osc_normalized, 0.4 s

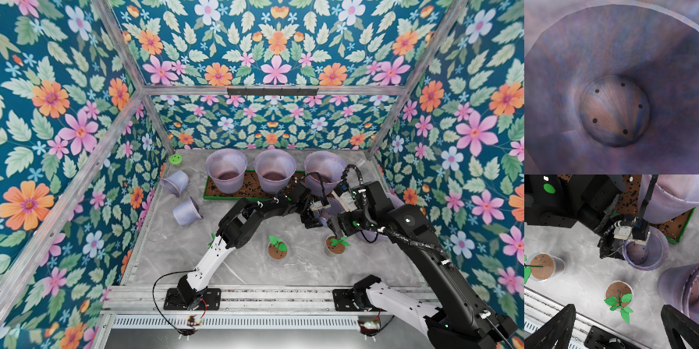R 206 -209 247, 44 20 -87, 42 -91 1, 90. L 331 -202 18, -3 -78 -62, -99 -4 10, 90. Camera -107 58 890, 62 0 -79, 0 -100 0

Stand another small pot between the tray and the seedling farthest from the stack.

[0.000, 0.000, 0.000, 0.000, 0.000, 0.000, -1.00, 0.007, 0.196, 0.280, -0.034, -0.051, -0.006, -1.00]
